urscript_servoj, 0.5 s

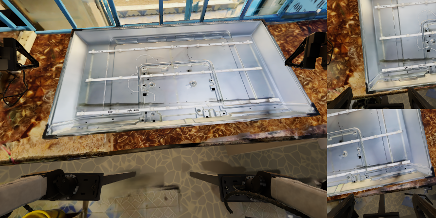R joints -9 80 98 -83 -3 -3, 287 -348 290, 42 -2 -91, -9 -100 -2, 86. L joints 8 79 97 -84 5 7, 284 336 290, 42 -2 -91, -1 -100 2, 82. Camera 61 -12 552, 38 0 -92, 1 -100 0
servoj([-0.1588, 1.3944, 1.7045, -1.4502, -0.0477, -0.0523]) # right
rq_move(19) # right
servoj([0.1416, 1.3795, 1.6984, -1.4611, 0.0787, 0.1284]) # left
rq_move(30) # left

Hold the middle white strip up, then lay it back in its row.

servoj([-0.0447, 1.5586, 1.7201, -1.3695, 0.0676, 0.3504]) # right
rq_move(47) # right
servoj([-0.0960, 1.5582, 1.6911, -1.3897, -0.0190, -0.0871]) # left
rq_move(79) # left
